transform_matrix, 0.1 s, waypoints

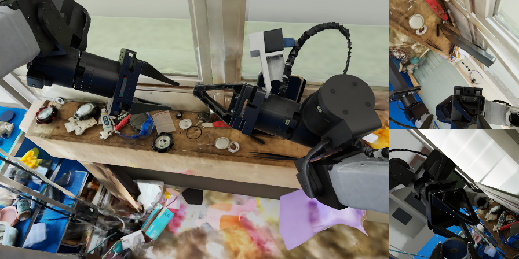R 303 77 221, 20 97 12, 66 -5 -75, 24. L 310 140 195, 18 -82 -55, 77 -23 59, 40. Camera 64 22 536, 47 16 -87, 17 -98 -9
right matrix: 0.720 0.663 0.204 0.303 -0.229 -0.050 0.972 0.077 0.655 -0.747 0.116 0.221; gripper: 0.024
left matrix: 0.611 0.771 0.178 0.310 0.527 -0.228 -0.819 0.140 -0.591 0.594 -0.545 0.195; gripper: 0.040

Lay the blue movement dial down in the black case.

right matrix: 0.722 0.662 0.201 0.304 -0.231 -0.043 0.972 0.078 0.652 -0.748 0.122 0.220; gripper: 0.019
left matrix: 0.667 0.731 0.145 0.307 0.365 -0.151 -0.919 0.127 -0.649 0.666 -0.368 0.228; gripper: 0.041
